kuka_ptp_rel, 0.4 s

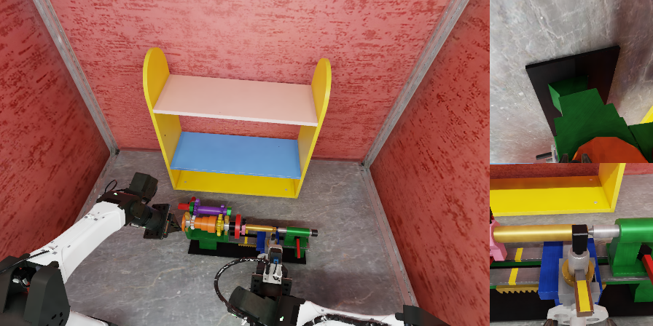R joints 73 73 35 -23 64 59, 217 -119 148, 92 -8 -38, -8 -100 1, 34. L joints -10 88 64 -48 24 -97, 309 178 132, 19 -45 -87, 97 -6 25, 9. Camera -60 -33 882, 66 0 -75, 4 -100 3

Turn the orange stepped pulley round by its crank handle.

R: GRIP(34.1)
L: PTP_REL {A1 0.32, A2 4.19, A3 2.93, A4 1.17, A5 0.07, A6 0.33}
L: GRIP(0.0)
